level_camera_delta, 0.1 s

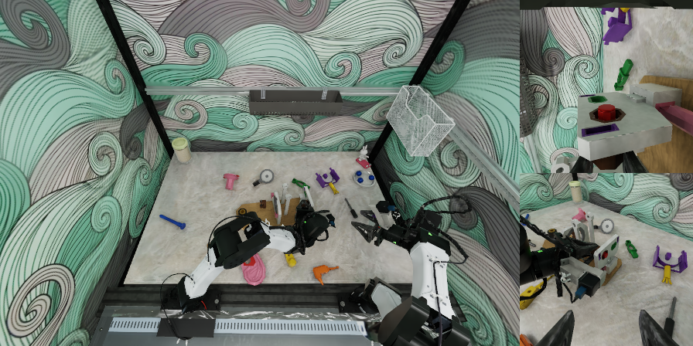R 347 667 357, -65 36 67, 72 0 70, 59. L 182 763 475, 12 25 96, 3 97 -26, 27. Camera 861, 0 76 65, 100 0 0

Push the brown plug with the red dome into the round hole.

R500500500500500500501 L503500500500501500473
